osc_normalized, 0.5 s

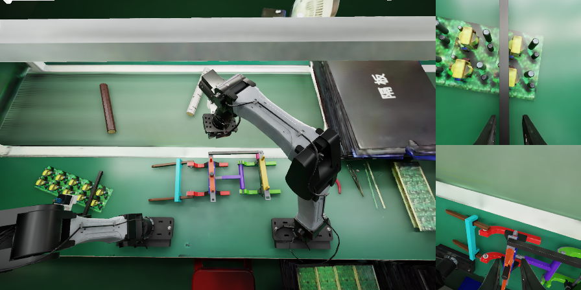R 295 31 152, -7 28 -96, 18 -94 -29, 24. L 33 488 34, 49 -11 -86, -14 -99 4, 30. Camera 3 5 773, 38 2 -92, 1 -100 -2

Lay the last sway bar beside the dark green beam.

[0.000, 0.000, 0.000, 0.000, 0.000, 0.000, 0.49, 0.001, 0.003, -0.001, 0.000, 0.000, 0.000, 0.37]
